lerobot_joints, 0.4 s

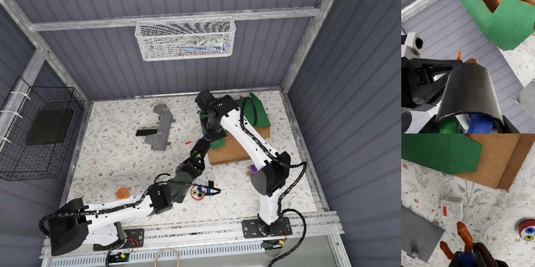R joints 31 111 118 -85 -1 100, 341 -96 208, 15 12 -98, -92 -35 -18, 14. L joints -69 82 46 20 -41 109, 254 -36 217, 88 -42 -22, 5 54 -84, 57. Camera -87 -37 962, 51 -2 -86, -7 -100 -1
{"right_j1.pos": 31.3, "right_j2.pos": 111.2, "right_j3.pos": 117.7, "right_j4.pos": -85.2, "right_j5.pos": -1.3, "right_j6.pos": 99.6, "right_grip.pos": 16, "left_j1.pos": -68.5, "left_j2.pos": 82.3, "left_j3.pos": 45.9, "left_j4.pos": 20.0, "left_j5.pos": -41.3, "left_j6.pos": 108.9, "left_grip.pos": 61}

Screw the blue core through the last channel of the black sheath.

{"right_j1.pos": 32.0, "right_j2.pos": 111.8, "right_j3.pos": 117.9, "right_j4.pos": -87.3, "right_j5.pos": -2.4, "right_j6.pos": 98.1, "right_grip.pos": 0, "left_j1.pos": -68.4, "left_j2.pos": 83.6, "left_j3.pos": 45.6, "left_j4.pos": 21.2, "left_j5.pos": -38.6, "left_j6.pos": 112.5, "left_grip.pos": 18}
